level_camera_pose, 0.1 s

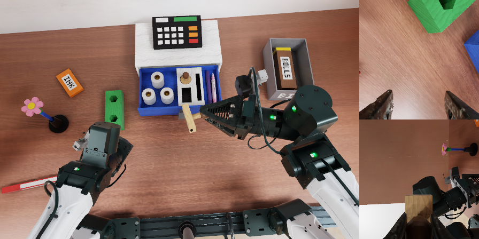R 55 460 175, -97 9 21, 9 100 -2, 20. L -176 690 150, 1 89 46, 53 -39 75, 43. Camera 786, 0 95 32, 100 0 0
R514615294403509521509600498020 L456672288501589546553461575043

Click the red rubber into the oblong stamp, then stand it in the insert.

R514615294403509521509600498000 L448675280485593532524472593044
